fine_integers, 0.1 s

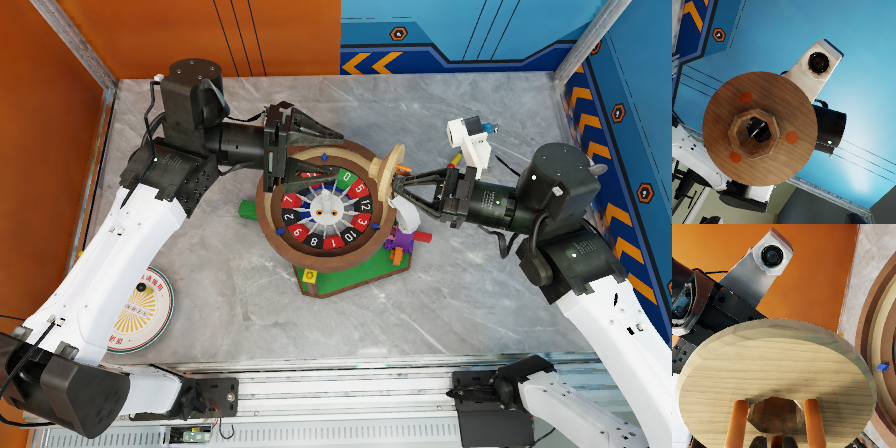R 275 -79 342, 31 94 -14, 19 -21 -96, 6. L 309 18 371, -9 -99 -12, 42 -15 89, 53. Camera 33 21 837, 36 -1 -93, -3 -100 0
27488,-7895,34243,-17314,643,-4182,594,30887,1754,37065,16789,3041,-4022,5320

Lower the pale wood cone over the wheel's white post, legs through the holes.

27135,-7797,36008,-16853,22,-4774,0,30887,1754,37066,16789,3040,-4022,5316
